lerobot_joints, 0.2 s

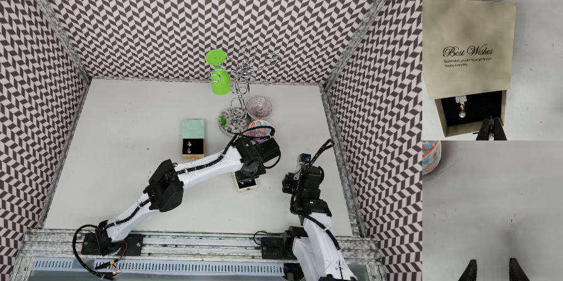R joints -5 44 16 -17 3 3, 242 -334 65, 68 -11 -72, -17 -99 0, 30. L joints -63 142 134 -69 -2 -79, 245 -170 67, 13 -19 -97, 25 -94 21, 6. Camera -108 -13 962, 48 -1 -88, 2 -100 2
{"right_j1.pos": -4.6, "right_j2.pos": 43.9, "right_j3.pos": 15.9, "right_j4.pos": -17.2, "right_j5.pos": 2.9, "right_j6.pos": 3.5, "right_grip.pos": 32, "left_j1.pos": -63.5, "left_j2.pos": 142.4, "left_j3.pos": 134.1, "left_j4.pos": -68.6, "left_j5.pos": -2.2, "left_j6.pos": -78.6, "left_grip.pos": 7}

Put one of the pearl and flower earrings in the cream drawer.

{"right_j1.pos": -4.6, "right_j2.pos": 43.9, "right_j3.pos": 15.9, "right_j4.pos": -17.2, "right_j5.pos": 2.9, "right_j6.pos": 3.5, "right_grip.pos": 32, "left_j1.pos": -63.7, "left_j2.pos": 145.8, "left_j3.pos": 134.7, "left_j4.pos": -68.0, "left_j5.pos": -2.1, "left_j6.pos": -78.0, "left_grip.pos": 4}
